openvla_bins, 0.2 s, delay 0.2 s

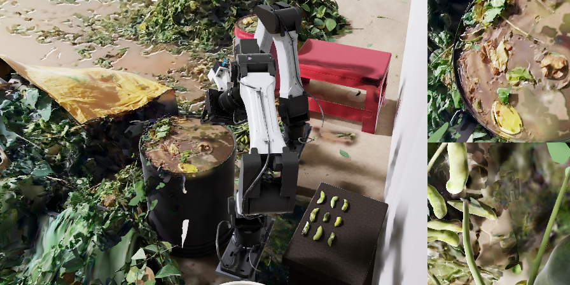R 152 -70 1655, 4 83 56, 78 32 -54, 5. L -13 -53 1050, -53 36 77, 84 12 53, 24. Camera 1048, 0 -80 -60

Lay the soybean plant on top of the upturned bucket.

128 108 114 129 128 128 4 128 128 128 128 128 128 64
